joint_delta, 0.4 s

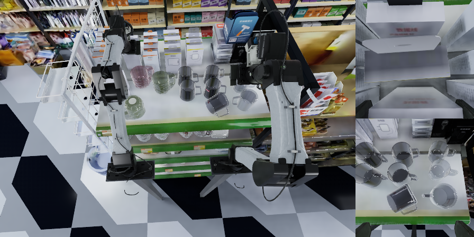R joints -5 61 79 -69 -4 -4, 259 -241 296, 64 1 -77, 1 -100 -1, 92. L joints 2 139 132 -49 3 4, 608 242 126, 58 -3 -82, -5 -100 0, 91. Camera -188 23 827, 47 -2 -88, -6 -100 -1

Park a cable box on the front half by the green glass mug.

R500500500500500500501 L499502489498495496494
